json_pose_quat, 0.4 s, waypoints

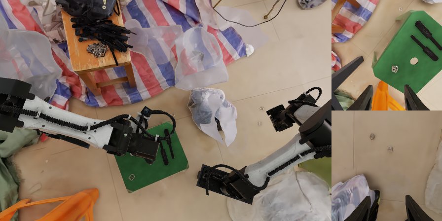R 346 -498 235, 13 -12 -98, -74 -67 -1, 50. L 46 69 436, 17 -4 -98, -25 -97 0, 45. Camera -4 4 1239, 22 -2 -98, 32 -94 9
{"right": {"position": [0.346, -0.498, 0.235], "rotation": [0.029, 0.911, -0.403, 0.082], "gripper": 0.050}, "left": {"position": [0.046, 0.069, 0.436], "rotation": [0.009, 0.988, -0.125, 0.087], "gripper": 0.045}}

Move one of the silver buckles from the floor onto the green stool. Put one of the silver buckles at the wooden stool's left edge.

{"right": {"position": [0.372, -0.553, 0.072], "rotation": [0.025, 0.837, -0.545, 0.037], "gripper": 0.049}, "left": {"position": [-0.073, 0.031, 0.340], "rotation": [-0.003, 0.988, -0.155, 0.019]}}
